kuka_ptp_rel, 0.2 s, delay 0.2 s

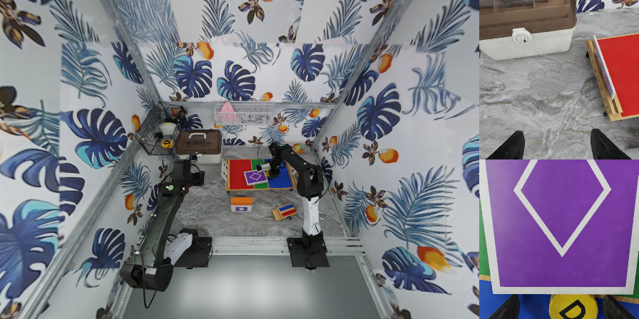R joints 17 127 111 -72 -15 -85, 407 -137 87, -6 25 -97, 98 21 -1, 73. L joints -5 55 62 -49 0 0, 284 278 270, 73 -6 -69, -9 -100 -1, 59. Camera -122 62 899, 63 0 -78, 0 -100 1

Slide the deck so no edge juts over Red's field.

R: PTP_REL {A1 2.20, A2 -0.40, A3 -0.69, A4 1.32, A5 0.18, A6 4.36}
R: GRIP(73.3)
L: GRIP(59.8)
